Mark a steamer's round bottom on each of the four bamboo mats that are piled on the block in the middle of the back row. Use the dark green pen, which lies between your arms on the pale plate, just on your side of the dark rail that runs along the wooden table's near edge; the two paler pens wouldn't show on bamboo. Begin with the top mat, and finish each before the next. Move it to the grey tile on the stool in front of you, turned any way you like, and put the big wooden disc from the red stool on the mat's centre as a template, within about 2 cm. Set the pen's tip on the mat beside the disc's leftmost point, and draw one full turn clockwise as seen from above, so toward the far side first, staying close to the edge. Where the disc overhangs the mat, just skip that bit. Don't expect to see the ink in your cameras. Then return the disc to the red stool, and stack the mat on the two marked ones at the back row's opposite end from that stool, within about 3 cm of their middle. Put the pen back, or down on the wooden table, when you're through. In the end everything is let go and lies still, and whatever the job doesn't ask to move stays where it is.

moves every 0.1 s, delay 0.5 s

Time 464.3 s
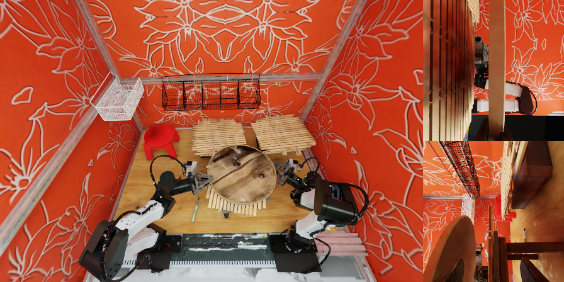C548 R568687372425500566499600499057 L496669345597500526500400500009

R486499504501491500500 L443518529499482500492
R491497504502494500500 L444519529499483500492
R497494504503497500460 L445521529498484500492
R500494504503499500460 L445519529498484500492
R501492504503499500464 L444515529499485500492
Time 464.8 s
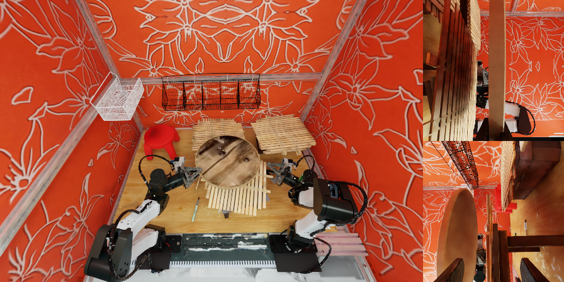C548 R561688371418501557499600498057 L478669359587500550500400499009

R501489504502500500483 L443509532501485501492
R501486504500500500495 L442504535503486502492
R501480504500500500495 L441502535504487502492
R501474504500500500495 L440505535503487502492
R502471505 L439508535502488501492
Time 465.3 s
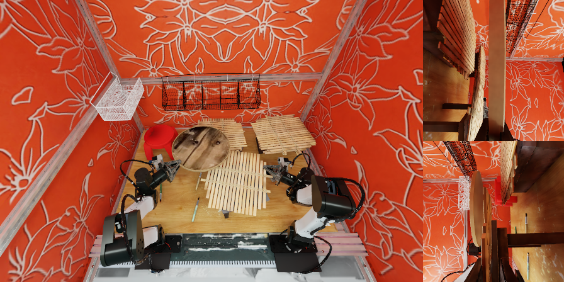C548 R559687371415500553500600500007 L451675373568502573499400503009

R501477504 L441509534502489501492
R501484504 L442510534501489501492
R501491504497500502495 L450510529501490501492
R501493504 L456511525500491500492
R501491504 L468514518501493500492
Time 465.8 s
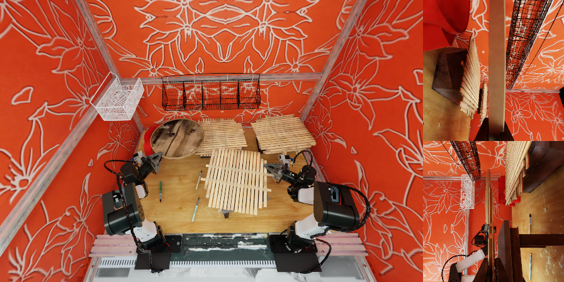C548 R559680371415500552501600502006 L424677389549501587500400501009

R501491504 L475518513501495501492
R501491504 L489529504499497500492
R501491504 L499537498497499498492
R501491504 L503534497
R501494503 L504531496
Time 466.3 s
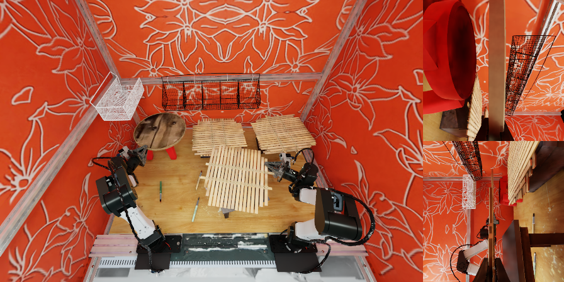C548 R559679370415500552500600500006 L402679402536500593502400499009

R501496501 L504523496
L504517497
L504512496499501499492
L504510496
L504511496499501499540
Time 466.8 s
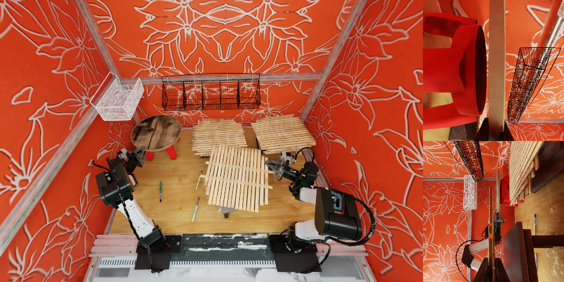C548 R559677372415500552500600500006 L398687404534500594501400500009

L504512496498501499540
L504515497497501497540
L504520497494501495521
L504523497492501495513
L504526497491501493500
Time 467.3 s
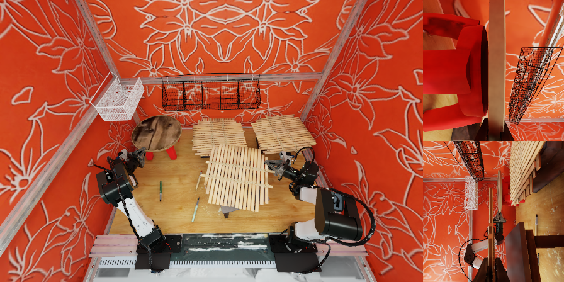C548 R559677372415500552499600499006 L398687404534498594503400497021

L504526497490501493500
L504525497491501493500
L503520497492500494500
L502512498495500496500
L501505499
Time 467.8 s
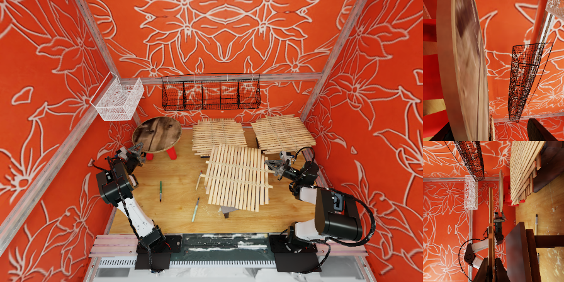C548 R559677371415500552499600499006 L398684404534495594507401492068

hold
hold
hold
hold
R505500503501504500495 L502499493500501500500
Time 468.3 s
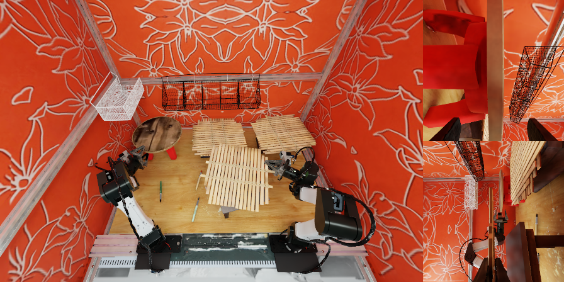C548 R559676371415500552499600499006 L399690403534500594501400500068

R510500506501509500495 L504499486499503499500
R524501512500519500495 L501498476499502500500
R537502518500528500495 L495492469501500501500
R550507522498537501495 L499487470503498503500
R557512525496541502495 L506485475505496504500
R562514526495543503495 L527487487505493504500
R565513526495543503495 L541488497504489503500
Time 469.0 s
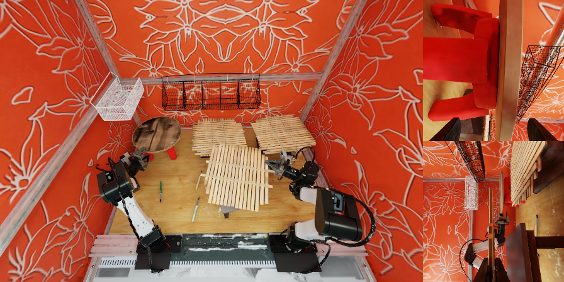C548 R560675373417499556500600502006 L400694400535503594497400504068

R566512524496542503495 L553487506504485502500
R567511523497541502495 L553485510504481502500
R568510522497539502495 L545486510504477503496
R569509523498538502495 L539487508504474502500
R570503523500537501495 L533488506504472503495
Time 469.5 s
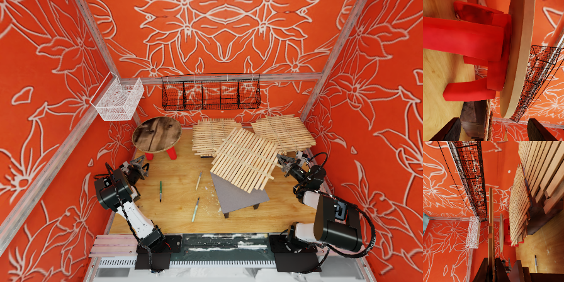C548 R580675382450498586500600502006 L407697390530507595494401509068

R569498522502536499495 L531489504503471502500
R565497519503534499495 L529489502504470503500
R562496517504532498495 L529491501504470503500
R553496513505528498495 L528493501504469503500
R546494510506524497495 L528497501504468503500
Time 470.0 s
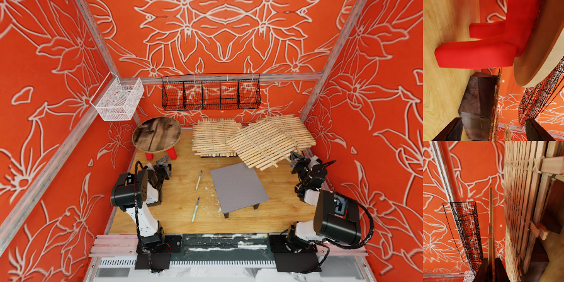C548 R602680391492504600498600496006 L438701391519514597495401515063

R536493503510519496495 L522500500504470502495
R529495499512516495495 L517501499505472502495
R518502497511510496495 L506499503504479501500
R511505496509506497495 L501497507504485500500
R507506496507504498495 L497494508503492500500
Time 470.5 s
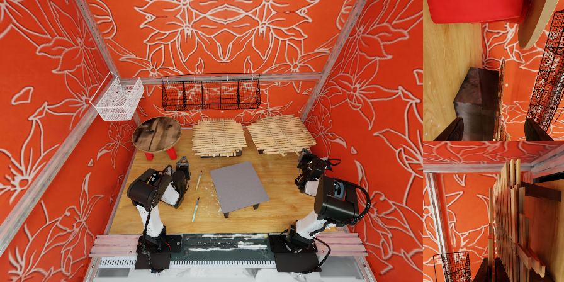C548 R622685399526509596497600492006 L461701391497513599498401513062

R505508495505503498495 L499495509502496500500
R504505496504503499495 L499495507
R505503496504503499495 L500495506
R504503496502503500495 L499496504
R504504496500503501495 L499497504
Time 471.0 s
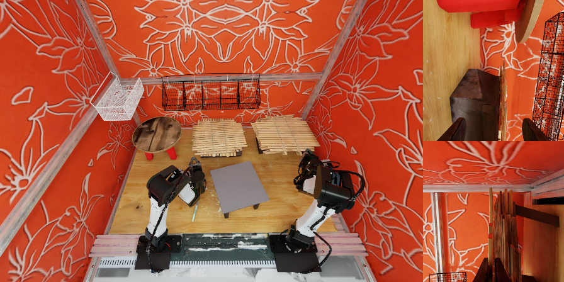C548 R627689400535503594499600497006 L468702392478509597498400509057

R504512495497503501514 L498497504
R504522494495503501500 L498497504
R504527494493503502510 L499498503
R503532493492503502500 L499499502
R503535493491503502516
